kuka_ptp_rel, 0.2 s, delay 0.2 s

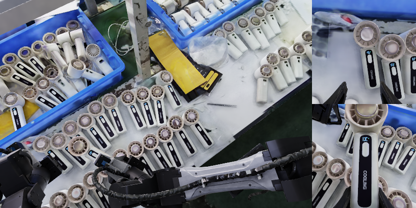R joints 65 100 64 -10 29 26, 262 86 122, 70 34 -63, 45 -89 1, 39. L joints -5 92 61 -30 -5 -9, 387 270 97, 49 4 -87, 9 -100 0, 53. Camera 150 1 761, 30 -20 -93, -56 -83 -1

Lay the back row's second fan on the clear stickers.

R: GRIP(24.1)
L: PTP_REL {A1 -0.71, A2 0.00, A3 -0.41, A4 -0.45, A5 -0.86, A6 -1.26}
L: GRIP(53.4)
